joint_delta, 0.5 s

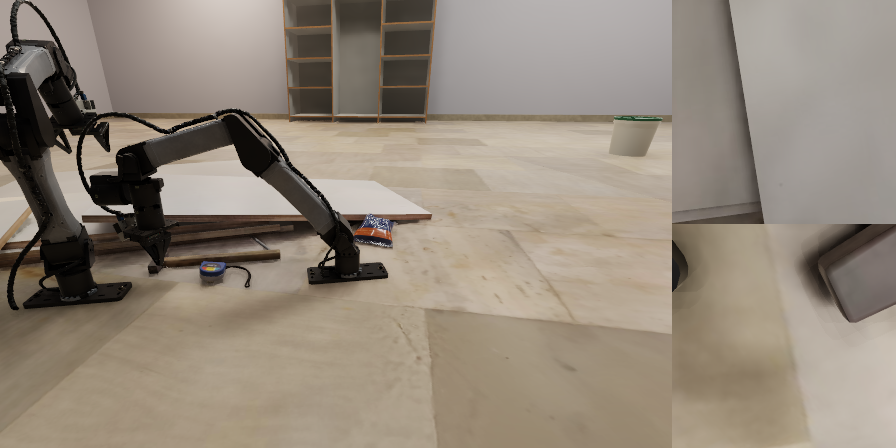R joints 86 132 117 -74 -1 26, 31 140 62, -1 1 -100, 86 -51 -2, 0. L joints 13 77 97 -85 6 11, 272 354 295, 45 0 -89, 1 -100 1, 93. Camera -738 -174 430, 92 -14 -36, -15 -99 -1

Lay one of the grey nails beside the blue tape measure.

R501530452577507497499
